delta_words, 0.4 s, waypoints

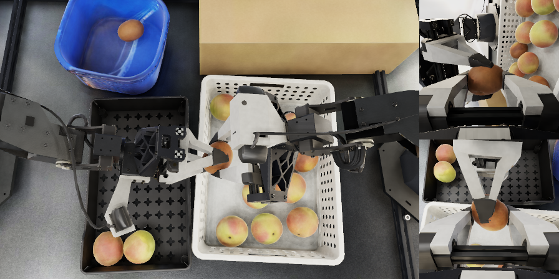R 23 510 120, -71 71 -2, -3 0 100, 41. L 22 511 115, 96 27 -2, -27 96 0, 40. Camera 691, 2 96 28, 100 -2 0

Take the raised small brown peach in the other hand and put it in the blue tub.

R right 1 up 1 open 19 L up 1 away 1 tipright 1 close 7
